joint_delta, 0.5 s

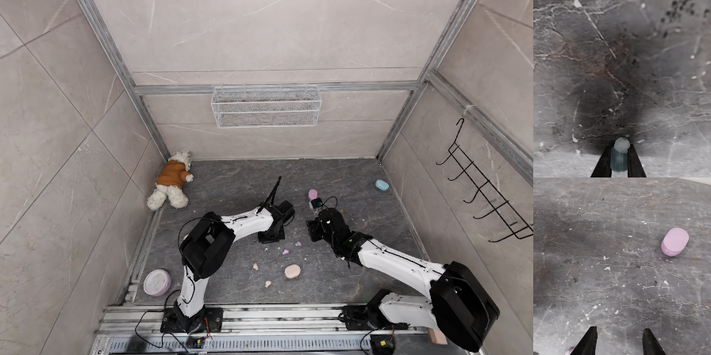R joints 36 74 34 -2 12 10, 309 -129 107, 71 25 -65, 33 -94 0, 39. L joints -46 116 79 -49 -7 -53, 281 38 16, 13 2 -99, 11 -99 -1, 13. Camera -92 46 875, 63 0 -77, -1 -100 -1

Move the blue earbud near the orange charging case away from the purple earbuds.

R524512523463500512499 L580470622361522678495
